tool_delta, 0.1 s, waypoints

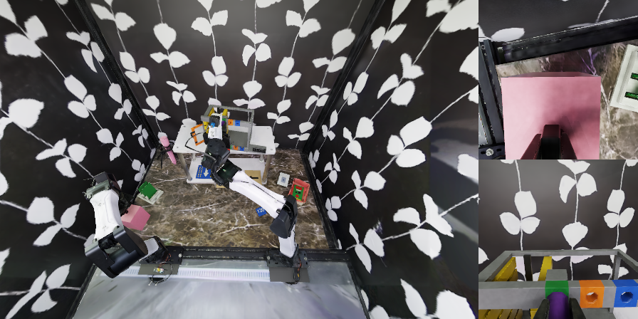R -61 409 521, 19 -15 97, 98 3 -18, 17. L -537 745 293, -31 95 4, 19 2 98, 14. Camera 908, 2 77 64, 100 -2 0

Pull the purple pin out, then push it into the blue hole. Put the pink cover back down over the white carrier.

R501501496501498496483 L496513456501499506486
